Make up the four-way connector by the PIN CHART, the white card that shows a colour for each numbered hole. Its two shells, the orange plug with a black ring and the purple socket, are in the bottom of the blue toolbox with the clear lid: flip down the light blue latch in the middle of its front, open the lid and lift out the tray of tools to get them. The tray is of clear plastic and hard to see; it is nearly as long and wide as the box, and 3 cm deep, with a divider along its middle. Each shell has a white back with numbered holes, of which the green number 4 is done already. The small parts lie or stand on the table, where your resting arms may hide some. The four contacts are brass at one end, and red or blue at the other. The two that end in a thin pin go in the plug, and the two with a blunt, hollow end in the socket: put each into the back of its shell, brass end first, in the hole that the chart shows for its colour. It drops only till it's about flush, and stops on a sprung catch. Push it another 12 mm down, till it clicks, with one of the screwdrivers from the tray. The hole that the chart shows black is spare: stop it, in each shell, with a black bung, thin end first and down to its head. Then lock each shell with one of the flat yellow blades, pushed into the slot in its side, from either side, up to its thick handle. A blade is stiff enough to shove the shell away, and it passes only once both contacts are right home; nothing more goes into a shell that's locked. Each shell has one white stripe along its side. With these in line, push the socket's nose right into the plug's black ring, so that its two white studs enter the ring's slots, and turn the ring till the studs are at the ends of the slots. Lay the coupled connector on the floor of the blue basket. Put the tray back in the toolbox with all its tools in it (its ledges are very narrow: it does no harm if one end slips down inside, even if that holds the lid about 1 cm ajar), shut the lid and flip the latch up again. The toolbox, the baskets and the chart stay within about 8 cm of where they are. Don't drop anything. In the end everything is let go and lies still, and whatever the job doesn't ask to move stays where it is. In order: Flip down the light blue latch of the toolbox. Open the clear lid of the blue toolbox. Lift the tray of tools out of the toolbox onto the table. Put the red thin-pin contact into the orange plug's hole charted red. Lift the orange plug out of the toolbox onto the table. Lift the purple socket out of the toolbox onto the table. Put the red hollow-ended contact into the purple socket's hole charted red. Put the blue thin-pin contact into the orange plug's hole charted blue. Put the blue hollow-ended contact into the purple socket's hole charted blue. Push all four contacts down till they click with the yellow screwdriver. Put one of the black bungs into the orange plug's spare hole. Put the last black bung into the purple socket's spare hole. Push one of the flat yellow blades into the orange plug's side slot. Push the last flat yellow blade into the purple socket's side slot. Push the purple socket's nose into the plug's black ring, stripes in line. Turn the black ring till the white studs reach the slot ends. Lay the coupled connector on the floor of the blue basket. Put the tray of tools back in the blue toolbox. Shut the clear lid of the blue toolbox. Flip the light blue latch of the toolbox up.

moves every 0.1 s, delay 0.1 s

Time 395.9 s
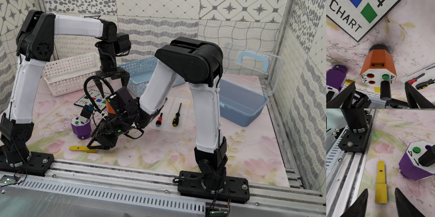C536 R439647407419558506507499600048 L452635460508598481590501544084

R501502499
R501502499
hold
hold
hold
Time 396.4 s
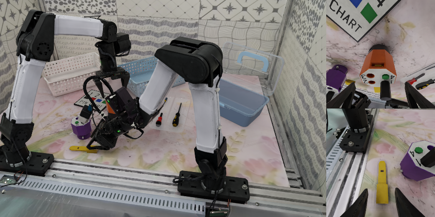C536 R439647407419558505506499600048 L452635460508598481590501544084

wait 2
R500507502
R499513502500502500500
R498515502
R498508503
R498504503501502502500
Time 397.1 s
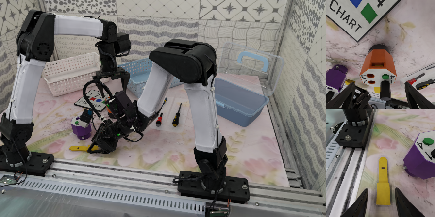C536 R439653406420560504506501600048 L452635460508598481590501544084

R499504504501503502500
R500507503501503502500
R501509503501503501500
R502509502
R503509502
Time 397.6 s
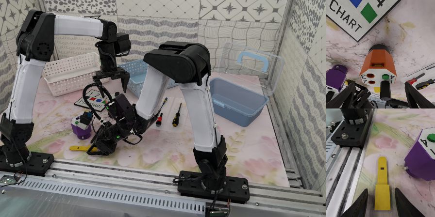C536 R438655407420559505506500600048 L452635460508598481590501544084

R503506501501502501493
R503504501501502501493
R503502501
R503502501
R504503500
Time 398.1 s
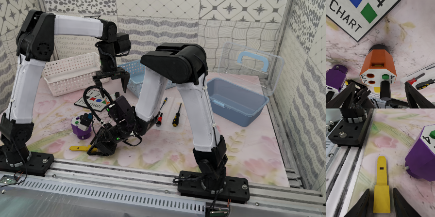C536 R437655407419558506506499600041 L452635460508598481590501544084

R505503500
R504503500500502499470
R502501501500501500470
R502501501499501499484
R501501500499501500489
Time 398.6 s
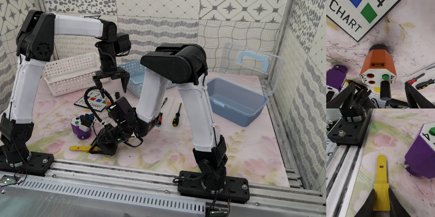C536 R438656407419558507508499600023 L452635460508598481590501544084

R501501500499501499489
R501501500500500499489
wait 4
R501494500 L504497496501506500500
R501487500500500500490 L509494492502511499500
R501481500 L509493487502517498500
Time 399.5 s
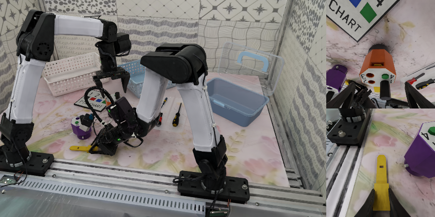C536 R439656407420559507508500600023 L454635459508598481591500541084

R499475500 L506493484501521499500
R500470496501498502490 L499494483501523499500
R501468492502497503490 L493496481501525500500
R504464484502495503490 L487498479500527501500
R509462476501493503490 L483501477499528503500
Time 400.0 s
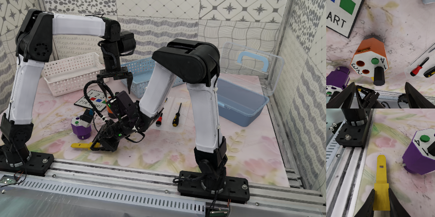C536 R441648405420560506508500600023 L456632453507598483599495515084

R509472479501494502490 L485503483499521503500
R512474477500494502490 L484505483499519503500
R514475473500493501490 L483505484499519503500
R516473470500492501490 L483504484499519503500
R509476479500494502490 L483503483499522503500
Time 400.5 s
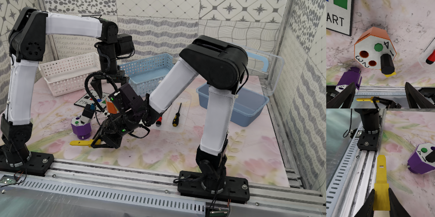C536 R446638396420559502502499600023 L452632448502598481600496491084

R504487489500496502490 L481504480499525504500
R502497494499497500490 L478504477499527504500
R500497495499497501490 L476504477498529504500
R499495496500497502490 L476503478498529504500
R498493496500497503490 L476503479498529504500
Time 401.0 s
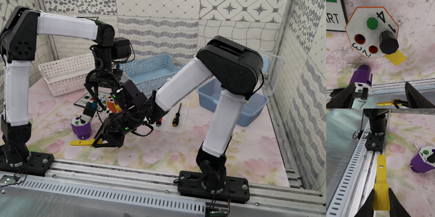C536 R447636394420560500500500600023 L446631440496598482592497462084

R498493497500497503490 L476504478497529505500
R498493497500498503490 L476504478497530505500
R498494499 L476505479497530506500
R498495500 L476505478496530506500
R498496500 L476506479496529506500
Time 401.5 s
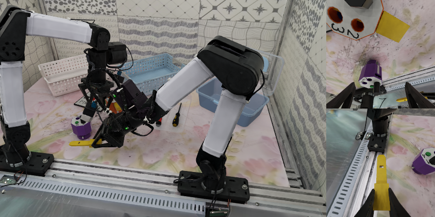C536 R447635393419559498498500600023 L441631434488598484576498435084

R499497501 L475506480496529506500
R499498501 L475506481496529507500
R499498501 L476506483497529507500
L481505488497521506500
L481506491497520506500
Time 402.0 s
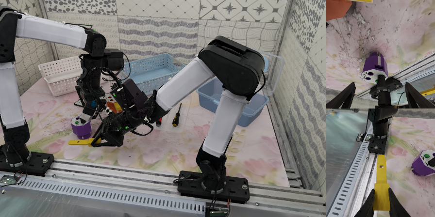C536 R447634393419558498498500600023 L434632426479597488548499412084

L481506493497519506500
L481507493497518506500
L483507496498517506500
L485507499498515505500
L485508501499514505500
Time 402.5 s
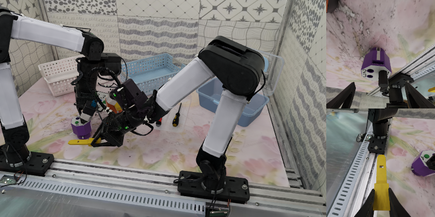C536 R447634393419558498498500600023 L430633425474596491530499405084

L486509502499513505500
L488508502499511504500
L491507502499508503500
L493505501499505502500
L494504500499503502500
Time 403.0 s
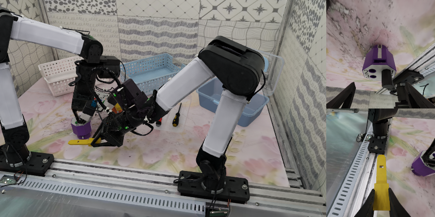C536 R447634393419558498498500600023 L428635426471595494519500402084

L494504499499502502500
L494505499499501503500
L495504499
L497503499
L498502499
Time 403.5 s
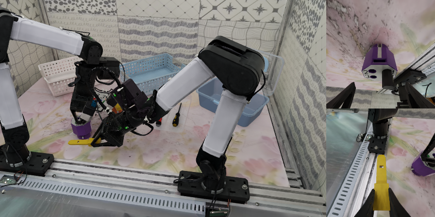C536 R447634393419558498498500600023 L427635426469595495517500401084

L499502499
hold
hold
L500507501
L501513502
L501519502
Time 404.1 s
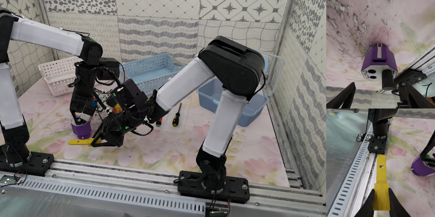C536 R447634393419558498498500600023 L426636426469595495517500401084

L502522502
L502518502
L502516503
L502514503
L502513502
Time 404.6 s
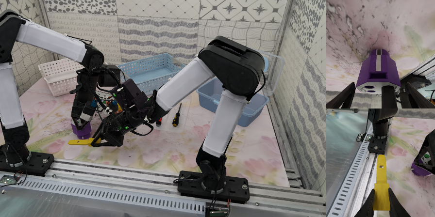C536 R447634393419558498498500600023 L426643426469595494516500401084

L501512502
L501511502
L500512502
L500512502
L500509502499499500493
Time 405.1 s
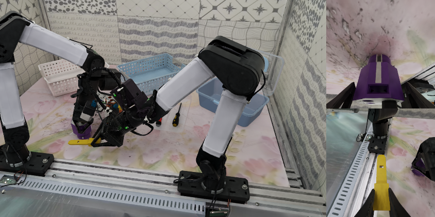C536 R447634393419558498498500600023 L426646426469595495516500401084

L500506501499499500493
L500504501499499500495
L500503500
L499503500
L499503500
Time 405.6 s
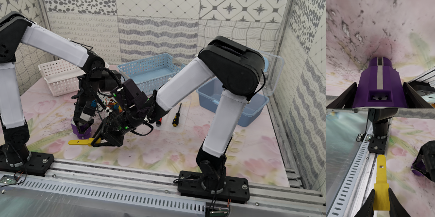C536 R447634393419558498498500600023 L427647426469595495517500401078

L499502500499500501472
L500502499499500500472
L501501499499500500485
L500501499500500500487
L500500499500500500486
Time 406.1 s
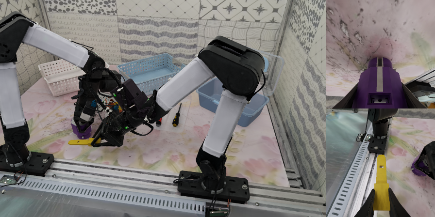C536 R447634393419558499498500600023 L426648426469595494517499401064

L500500500500500500486
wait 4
L500489499
L499478499
L499477498501493499490
L499477498502487498490
L498479497503481497490
L497480497504477496490
L498481498504475496490
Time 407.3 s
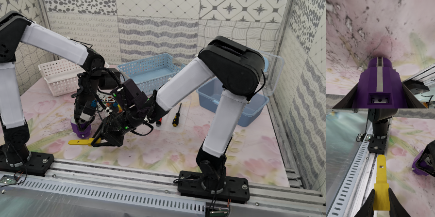C536 R447634393419558499498500600023 L426645426471595491529500404064

L498483498504474496490
L498485497503474496490
L498487497503473497490
L498487496502473497490
L497488496502473498490
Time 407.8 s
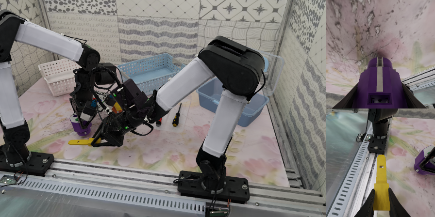C536 R447634393419558499498500600023 L427644426477596488553502415064

L497489495502474498490
L497489495502474498490
L498489496502474498490
L499489497502473497490
L499489497502473497490
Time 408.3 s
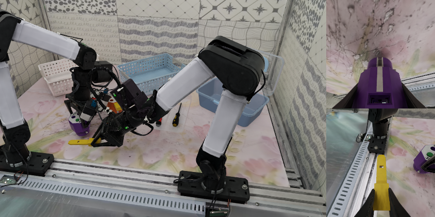C536 R447634393419558499498500600023 L426643425482597483575502434064

L500489497502473497490
L501489498502473497490
L502490499502473497490
L502491499502472497490
L502491499502471497490
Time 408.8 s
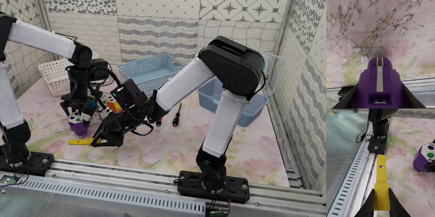C536 R447634393419558499498500600023 L425643425488597479592502460064

L502491499501470497490
L503491500501469497490
L503491500501469497490
L504491501500469497490
L504491501500469497490
